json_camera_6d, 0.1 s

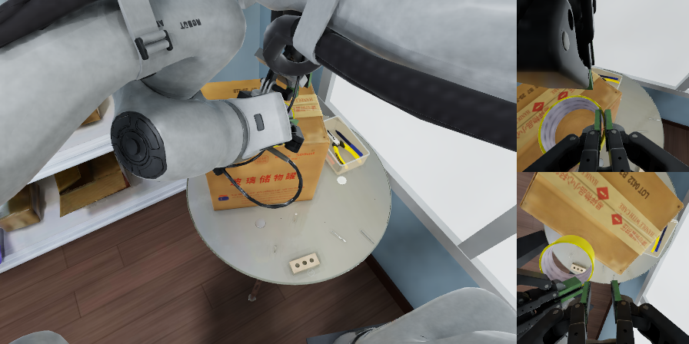R 73 -158 597, -1 54 84, 67 -62 40, 31. L 56 -89 610, 51 -19 84, 77 54 -35, 8. Camera 838, 1 -55 -84
{"right": {"position": [0.073, -0.158, 0.597], "rotation": [-0.739, -0.570, 0.358, 0.673, -0.621, 0.401], "gripper": 0.031}, "left": {"position": [0.056, -0.089, 0.610], "rotation": [0.387, -0.820, -0.422, 0.766, 0.541, -0.347], "gripper": 0.008}}

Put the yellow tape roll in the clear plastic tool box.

{"right": {"position": [0.072, -0.159, 0.597], "rotation": [-0.741, -0.568, 0.358, 0.671, -0.619, 0.408], "gripper": 0.030}, "left": {"position": [0.067, -0.093, 0.602], "rotation": [0.390, -0.806, -0.444, 0.753, 0.557, -0.349], "gripper": 0.000}}
